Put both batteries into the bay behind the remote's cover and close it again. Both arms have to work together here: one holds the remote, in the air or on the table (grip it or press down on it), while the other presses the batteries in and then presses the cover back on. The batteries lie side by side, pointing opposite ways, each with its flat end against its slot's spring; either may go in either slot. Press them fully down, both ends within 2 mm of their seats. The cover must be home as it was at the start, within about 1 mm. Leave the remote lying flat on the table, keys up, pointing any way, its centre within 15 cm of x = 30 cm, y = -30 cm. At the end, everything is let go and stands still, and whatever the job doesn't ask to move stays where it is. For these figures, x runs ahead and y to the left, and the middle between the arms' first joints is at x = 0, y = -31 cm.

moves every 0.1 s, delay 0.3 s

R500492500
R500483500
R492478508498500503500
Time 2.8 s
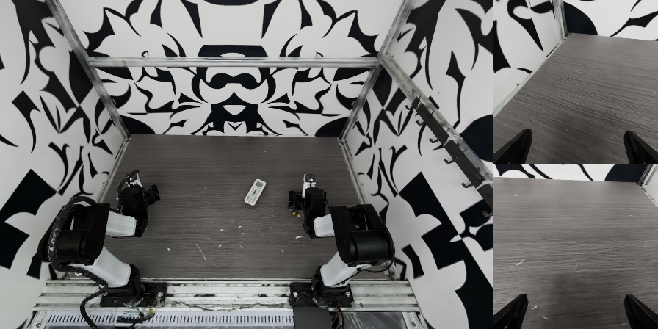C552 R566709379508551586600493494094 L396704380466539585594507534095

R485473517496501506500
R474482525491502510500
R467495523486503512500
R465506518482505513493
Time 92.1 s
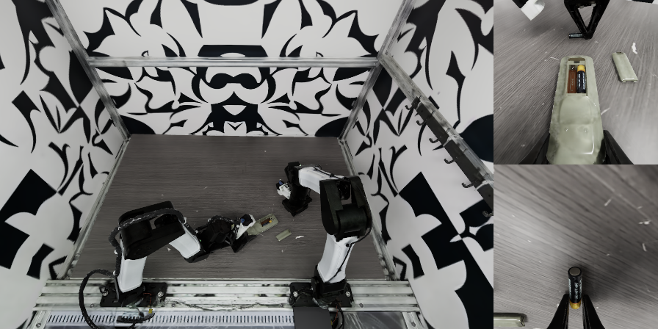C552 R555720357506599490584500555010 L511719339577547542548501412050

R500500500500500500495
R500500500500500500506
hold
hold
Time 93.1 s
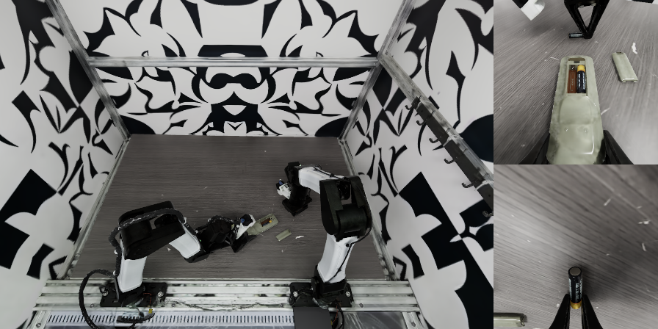C552 R555720357506599490584500555009 L511719339577547542548501412050

R474466495502530507500
R462478488498541510500
R456485486496549513500
R453486487494554513500
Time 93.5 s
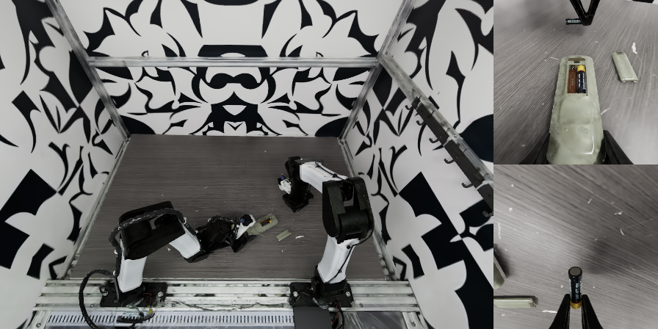C552 R553711358504599490590500543010 L511719339577547542548501412050

R452485487492556513500
R452485484489557512500
R452484483486557512500
R453483482483557511500
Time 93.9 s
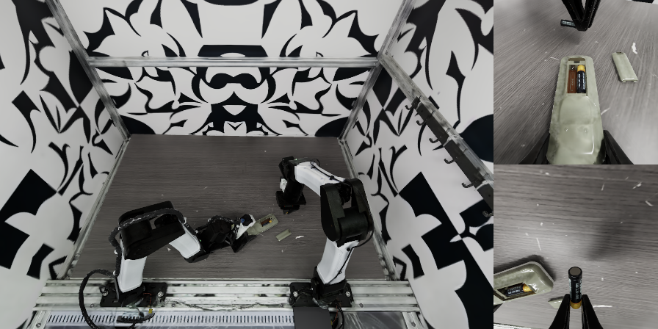C552 R541710354491598485600509496010 L511719339577547542548501412050

R453482482481556510500
R456483482480552508500
R460484483480547508500
R470491488485536507500
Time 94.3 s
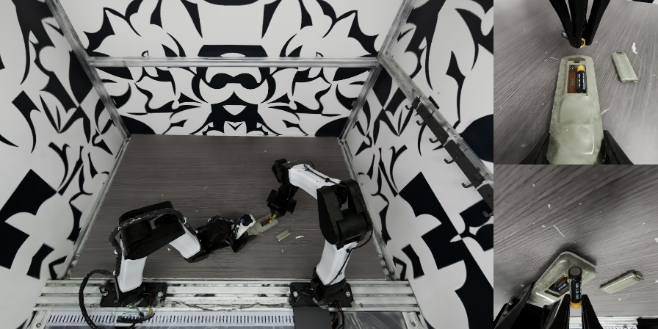C552 R530709349477595480586510450010 L511719339577547542548501412050

R479498493489526506500
R486502498495515505500
R490503502498508505500
R492501502500504505500
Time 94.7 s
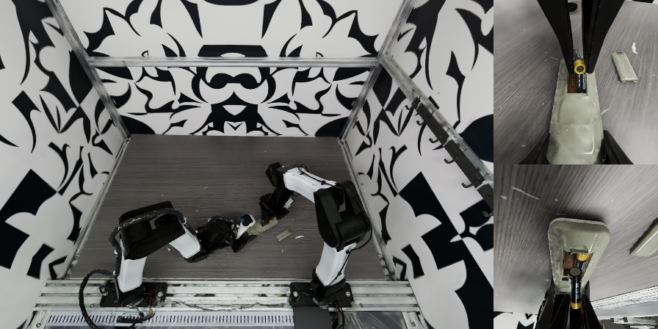C552 R521709344464590475555498416010 L511719339577547542548501412050

R493499501500502504500
R494498499500501504500
R494497499499500503500
R495497498499500503500
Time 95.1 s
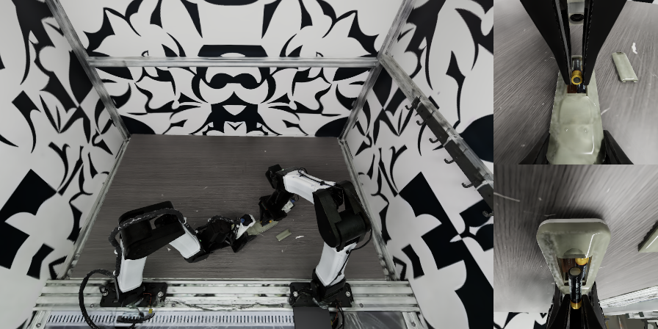C552 R520711344461589477549498413009 L511719339577547542548501412050

R495496498499500503500
R495497499499500503500
R496497499
R498498499
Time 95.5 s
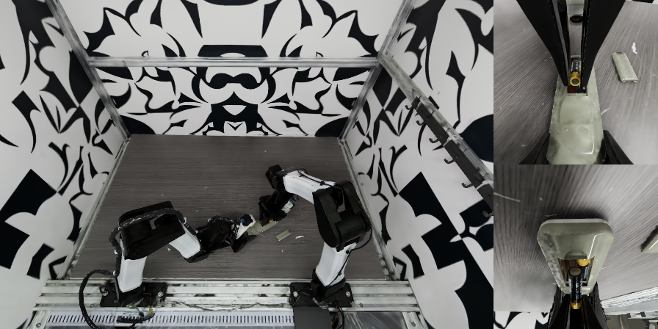C552 R519711344460589477548499413009 L511719339577547542548501412050

hold
hold
hold
hold
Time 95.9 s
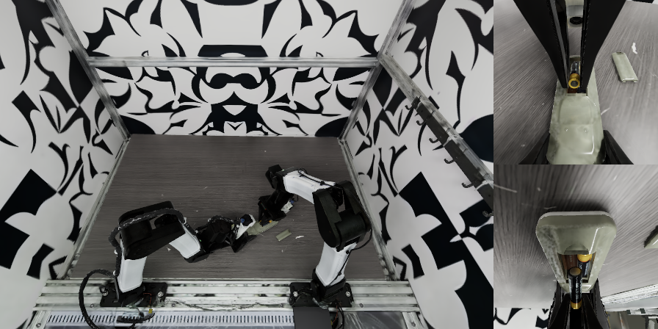C552 R518710344459588476548499412010 L511719339577547542548501412050

R499502500
R498504499
R497506499501499500500
R497508499
R499507499
R500506500
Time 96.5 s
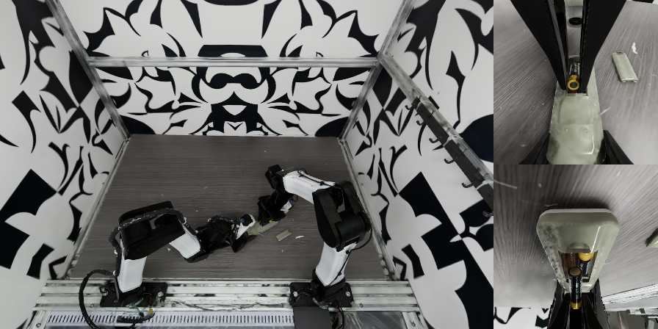C552 R518710344458588476549500413010 L511719339577547542548501412050

R501506501
R501507501
R500509501
R501509501
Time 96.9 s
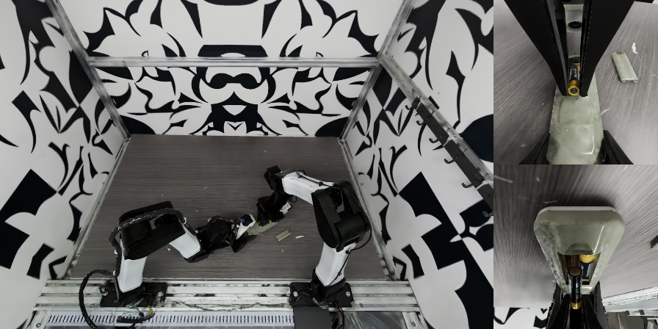C552 R517711344458588476549500413010 L511719339577547542548501412050

R501508501
R501506500
R502505500
R504505501
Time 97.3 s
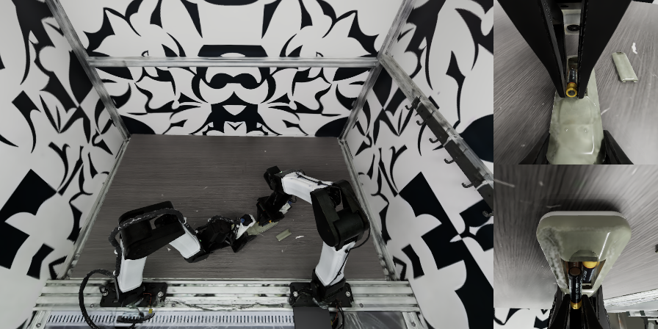C552 R517712344458588477549500413010 L511719339577547542548501412050

R505505502
R506504502
R506503503
R506502504
R506502504
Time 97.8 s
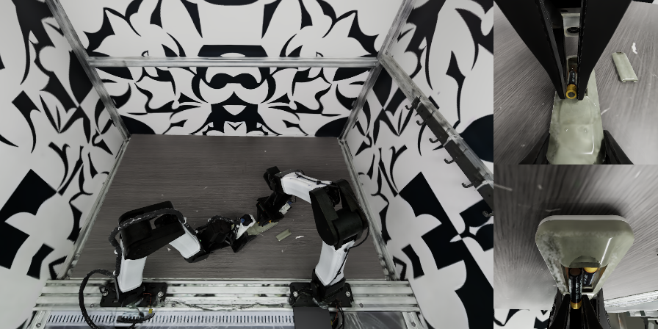C552 R517713344459588476549500413010 L511719339577547542548501412050

R505502504
R504502503
R504501503
R504501502
